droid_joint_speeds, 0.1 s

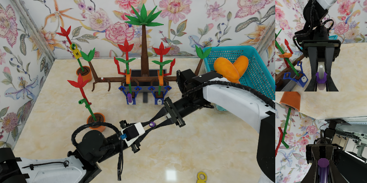R joints 24 110 82 -63 -71 70, 254 -17 176, -39 86 -33, -82 -49 -31, 16. L joints -46 86 20 70 16 17, 242 -8 196, 48 -87 6, -82 -47 -31, 16. Camera -2 -1 710, 59 7 -80, 4 -100 -5

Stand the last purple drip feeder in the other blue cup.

[0.01, 0.00, 0.00, 0.03, 0.00, 0.03, 1.00, 0.00, 0.00, 0.00, 0.00, 0.00, 0.00, 0.62]
